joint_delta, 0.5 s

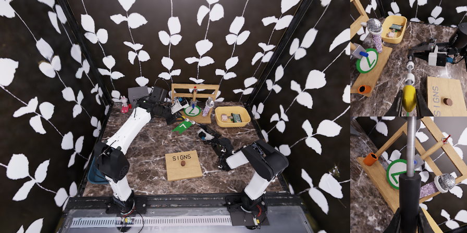R joints 27 100 23 77 8 -50, 384 -133 150, 94 33 -1, 22 -61 76, 22. L joints -25 99 101 -51 37 38, 358 24 280, 19 -77 -61, -97 -24 -1, 19. Camera -131 74 873, 64 -2 -77, -1 -100 1

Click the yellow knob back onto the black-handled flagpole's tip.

R504497500493506503487 L499500498503500500525
